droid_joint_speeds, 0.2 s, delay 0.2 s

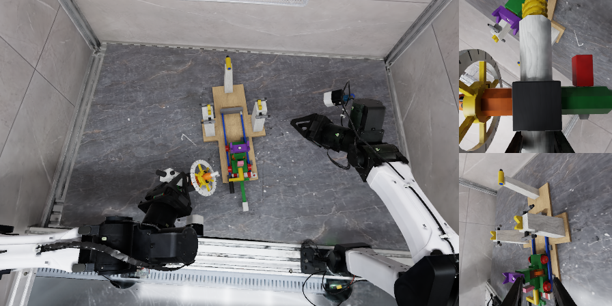R joints 7 78 52 -17 -36 35, 353 -162 184, 51 66 -55, 4 -66 -75, 31. L joints -84 53 52 -62 -59 79, 163 138 248, 88 -15 -46, -17 79 -59, 26. Camera 23 20 829, 34 1 -94, 6 -100 1

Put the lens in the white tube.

[-0.17, 0.31, 0.31, -0.20, 0.12, -0.25, 0.68, 0.10, -0.07, -0.08, 0.16, 0.18, -0.09, 0.87]
